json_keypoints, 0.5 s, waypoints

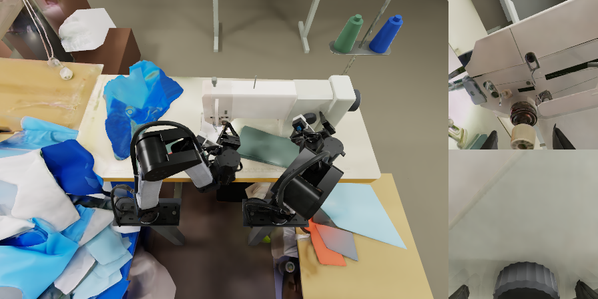R 294 -333 387, 100 0 -9, 6 -71 70, 87. L 273 -42 360, 100 1 -4, 5 -35 93, 43. Camera -193 -32 1077, 47 0 -88, 1 -100 1
{"right": {"points": [174.2, -332.9, 397.3, 290.6, -295.0, 349.4, 296.9, -371.5, 424.3]}, "left": {"points": [153.0, -43.7, 365.4, 274.4, -53.4, 389.6, 271.4, -31.0, 330.4]}}

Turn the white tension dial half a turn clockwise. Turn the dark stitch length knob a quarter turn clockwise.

{"right": {"points": [173.9, -333.5, 398.2, 291.3, -309.5, 364.0, 295.5, -357.7, 411.2]}, "left": {"points": [153.0, -43.7, 365.0, 273.4, -45.6, 368.9, 272.4, -38.6, 350.2]}}
